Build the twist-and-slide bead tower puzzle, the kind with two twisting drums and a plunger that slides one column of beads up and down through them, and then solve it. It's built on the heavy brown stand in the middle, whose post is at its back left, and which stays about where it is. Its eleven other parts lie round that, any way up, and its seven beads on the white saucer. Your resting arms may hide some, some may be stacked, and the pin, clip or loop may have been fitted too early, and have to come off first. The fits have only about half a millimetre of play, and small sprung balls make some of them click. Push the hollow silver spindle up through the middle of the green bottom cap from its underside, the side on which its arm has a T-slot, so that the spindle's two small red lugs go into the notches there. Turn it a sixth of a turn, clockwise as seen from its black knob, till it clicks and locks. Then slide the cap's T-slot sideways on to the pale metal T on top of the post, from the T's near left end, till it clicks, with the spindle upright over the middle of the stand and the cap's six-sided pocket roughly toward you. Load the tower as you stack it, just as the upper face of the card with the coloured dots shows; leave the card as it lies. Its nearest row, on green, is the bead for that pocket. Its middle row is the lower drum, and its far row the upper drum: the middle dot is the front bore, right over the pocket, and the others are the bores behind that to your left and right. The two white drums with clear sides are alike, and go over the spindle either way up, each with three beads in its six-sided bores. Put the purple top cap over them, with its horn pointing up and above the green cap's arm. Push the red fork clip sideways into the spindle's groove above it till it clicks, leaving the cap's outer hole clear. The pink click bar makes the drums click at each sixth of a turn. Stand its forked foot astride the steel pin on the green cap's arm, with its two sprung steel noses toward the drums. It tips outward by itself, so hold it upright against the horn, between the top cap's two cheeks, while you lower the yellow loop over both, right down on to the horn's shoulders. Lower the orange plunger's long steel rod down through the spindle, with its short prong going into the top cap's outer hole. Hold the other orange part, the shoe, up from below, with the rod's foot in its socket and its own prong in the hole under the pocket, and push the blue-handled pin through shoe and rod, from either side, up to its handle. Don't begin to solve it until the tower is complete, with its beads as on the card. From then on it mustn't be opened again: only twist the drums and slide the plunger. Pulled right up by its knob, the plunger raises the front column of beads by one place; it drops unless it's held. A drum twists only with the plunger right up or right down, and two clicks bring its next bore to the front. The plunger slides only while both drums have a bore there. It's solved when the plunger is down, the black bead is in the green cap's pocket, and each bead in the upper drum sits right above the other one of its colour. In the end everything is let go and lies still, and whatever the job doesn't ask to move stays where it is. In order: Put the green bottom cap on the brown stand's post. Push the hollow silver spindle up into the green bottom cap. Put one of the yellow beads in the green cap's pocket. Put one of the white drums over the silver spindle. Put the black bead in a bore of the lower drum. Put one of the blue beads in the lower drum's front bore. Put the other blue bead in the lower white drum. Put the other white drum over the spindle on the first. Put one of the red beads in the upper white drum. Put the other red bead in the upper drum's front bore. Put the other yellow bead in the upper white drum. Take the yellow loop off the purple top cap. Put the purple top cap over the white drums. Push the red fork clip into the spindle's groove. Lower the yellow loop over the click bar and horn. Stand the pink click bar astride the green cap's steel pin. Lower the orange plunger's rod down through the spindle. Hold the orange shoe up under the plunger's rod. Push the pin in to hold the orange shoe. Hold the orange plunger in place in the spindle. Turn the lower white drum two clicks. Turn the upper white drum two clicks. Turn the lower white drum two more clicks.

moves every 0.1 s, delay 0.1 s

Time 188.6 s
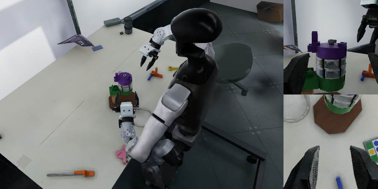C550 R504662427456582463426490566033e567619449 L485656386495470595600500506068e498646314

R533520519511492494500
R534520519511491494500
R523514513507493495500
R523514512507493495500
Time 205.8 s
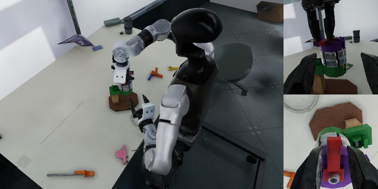C550 R479659399497600497400498508025e519603419 L496655379467478592592512537051e513642303

R500487494 L483494490485510510500
R500474494 L484493490486511510500
R500464494 L484494489486511511500
R493478481493496502540 L485496487486511511500
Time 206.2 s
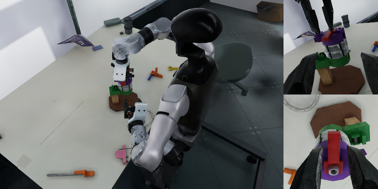C550 R479654399498600497400498507025e520601418 L491654375484498599594530516051e504626302

R485496469488493503540 L486497486487510511500
R487504472489494503540 L488497491491507508500
R486504470487495504522 L489497491492507508500
R485506464483495506510 L488498489490508509500
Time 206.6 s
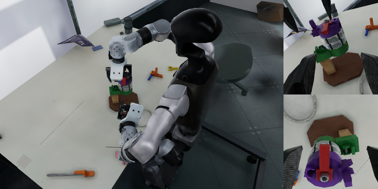C550 R476653393496599487400496504076e518602416 L489654370497511599592540498051e500617304

R487506466484495505500 L489499489491507509500
R489502465483496506500 L489500488489508510500
R489499461480497507500 L488500485487509511500
R491496458477498508500 L487501482485511512500
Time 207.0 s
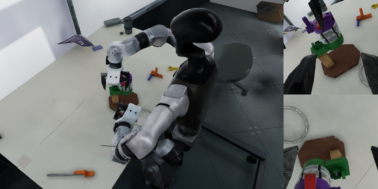C550 R471656383490595470400491503081e517608415 L488655366507524597587546482051e499613306

R492492459476499509500 L487502481485512512500
R496487462476501509500 L487503481485512513500
R497483465476502509500 L487503481485512513500
R499478469477504508500 L487504480485513513500
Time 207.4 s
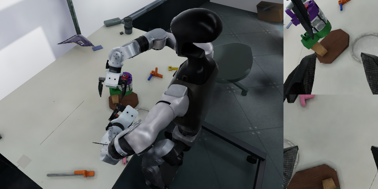C550 R468656373480583448402482510081e517613418 L486657359519543589577550460051e498609307

R500476471477505508500 L487505480485513513500
R500473476478506508500 L486506480485512513500
R501472478478507508500 L487508480484512513500
R500470483478508508500 L487510480484513512500
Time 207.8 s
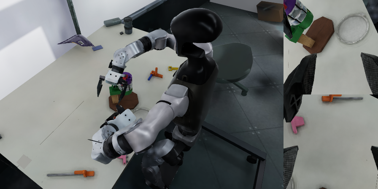C550 R466651368466566433406478525081e519618424 L485661352527560575563548439051e498608308

R501469487478509507500 L486511480483513512500
R501468492479510507500 L484513481483512512500
R501468495480511507500 L484514480483511513500
R501468499481512507500 L483516481483511512500
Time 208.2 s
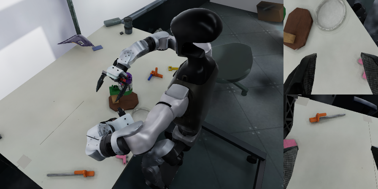C550 R464645369451548428413479545081e523623429 L484666345533576556545540420051e498611307

R501469502481513507500 L483516480482511512500
R501470507482514506500 L481518482483511512500
R501471510482514506500 L480519482482510512500
R502473514483515505500 L478522484482510512500
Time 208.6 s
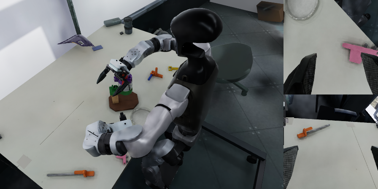C550 R463640374434533433426485565081e527629434 L481674339532588534527526407051e496616307

R502475517483515505500 L478523484481510511500
R503476519484515505500e515520505 L476525486481510511500
R503478521484516506500e516521504 L475526485481509511500
R504481526486517505500 L480516488487504508500
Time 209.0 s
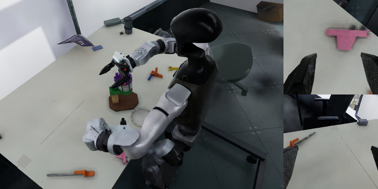C550 R463638383419521445443495582081e534635437 L477684335527596510510508401051e494624309

R506482528487517505500 L486504492493500506500
R507485529486518504500 L490497496498498504500
R508488530487518504500 L491495500500498503500
R510491531487518503500 L491495501501498503500
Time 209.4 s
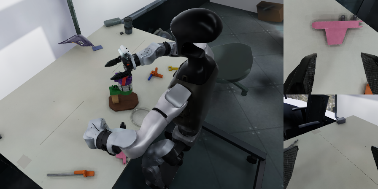C550 R464638396408516465466505594081e541641439 L475688332523597500506499400051e492627311

R511493533488518503500 L491495501501498503500
R508490519491511504500 L493495502501498502500
R508491519492511504500 L495496502
R511496523492514503500 L497498501
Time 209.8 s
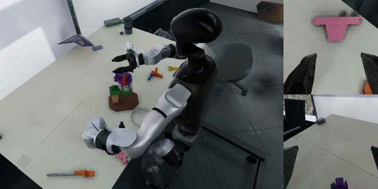C550 R467640408402514485487514598081e549645440 L473687332522598501507499400051e492627311

R510496520493512502500
R511496520493511503500
R513500524492513502500e517512495
R512501521493512502500e515511494
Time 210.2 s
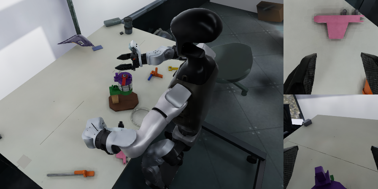C550 R471644417401517501504520598081e554648440 L472686333521598501507500400051e492627311

R512498521495512503500
R515502524495514502500
R515502522494513502500
R515501521495513502500
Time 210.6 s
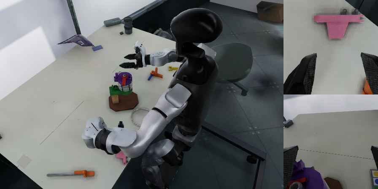C550 R477650427404521517522525594081e561651438 L472686333521598501507500400051e492627311

R518504523495514501500
R517505520495513501500
R518505520495513501500
R520507521496514501500
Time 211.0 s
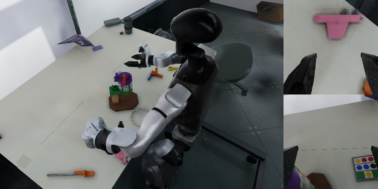C550 R483656435409526532539527588081e568653436 L472686333521598501507500400051e492627311

R519507520496513501500 Le499495500
R520507519497513501500 Le499495500
R522509520496514501500
R522509519497514500500 L501501499
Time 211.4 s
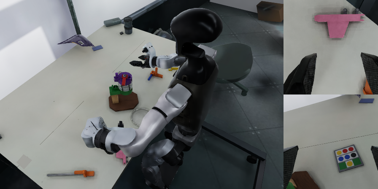C550 R491662443417531546554528579081e574654434 L472686333521598501507500400051e492626311

R523509519497515500500
R525511518497515499500e515506486
R524512516497514500500
R524511516498514500500
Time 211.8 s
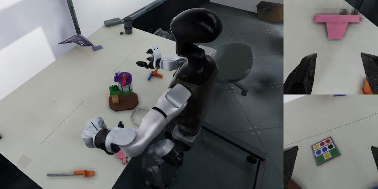C550 R501669450428537559569526567081e580655430 L472686332522598501508499400051e492626311

R527513516498515499500
R526512514498514499500
R527513513498515499500
R529514512498515498500
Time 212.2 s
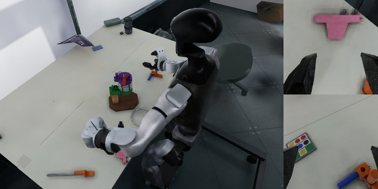C550 R511676456442542570581522554081e584656426 L472686332521598501508499400051e492626311

R528514511498514498500
R526512509498513499500
R525511507498513499500
R527512506499514498500
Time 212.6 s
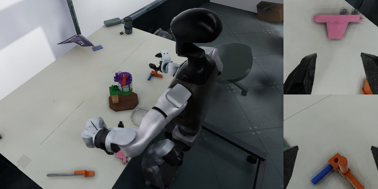C550 R521683460457546578590517540081e587656422 L472686332521598501508499400051e492626311

R527512506499514498500
R525511504499512499500
R523509502499511499500
R522508501500511499500
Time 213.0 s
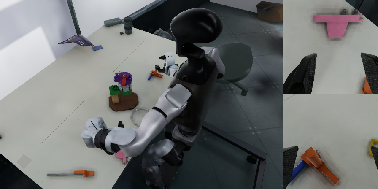C550 R531688462472549583596512526081e589657418 L472686332521598501508499400051e492626311

R521509500500511499500
R524510500500511498500
R525511500499511498500
R518506499499508499500
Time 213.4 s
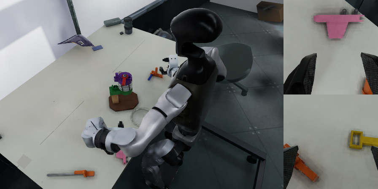C550 R538692462482549585598507516081e590657415 L472686332521598501508499400051e492626311

R515505498499508500500
R514505497500508500500
R515506497500508499500
R513504497500506500500
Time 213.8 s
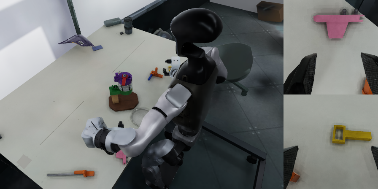C550 R545696463494550586600503506081e591658413 L472686332521598501508499400051e492626311

R511503497500505500500
R509502496499505501500
R508502496499505501500
R508502496499504501500
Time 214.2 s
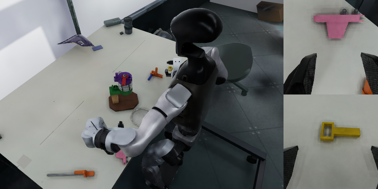C550 R549697463499550587600500501081e591658412 L472686332521598501508499400051e492626311

R508502496500504501500
R505501497500503502500e500502490
R503500497500503502500e500502491
R501499497
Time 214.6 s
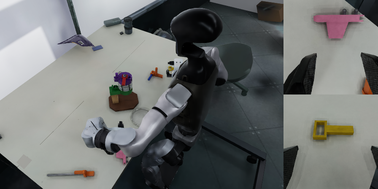C550 R551698463503549587600499497081e591658410 L472686332521598501508499400051e492626311

R500499497
R500499496
R500499496
R498498498
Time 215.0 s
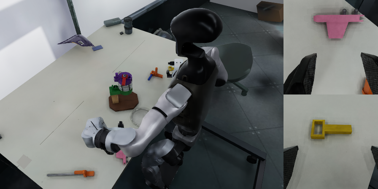C550 R551698462504549587600499496081e591659409 L472686332521598501508499400051e492626311

R499498499
hold
hold
hold
